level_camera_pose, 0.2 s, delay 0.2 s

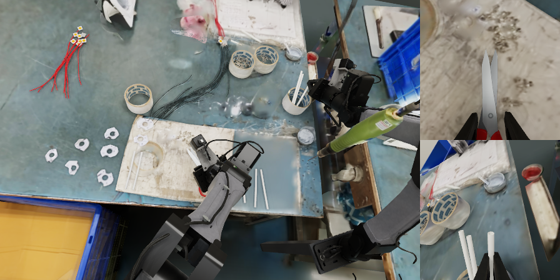R 438 677 517, -20 53 82, 90 42 -6, 5. L 68 735 217, -30 85 43, 83 1 55, 32. Camera 755, 11 92 39, 99 -12 0
R610669379480553582590542494005 L517684304470585543583501555032

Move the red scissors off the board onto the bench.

R610667379480553583590543495002 L515687304470586542584502555000
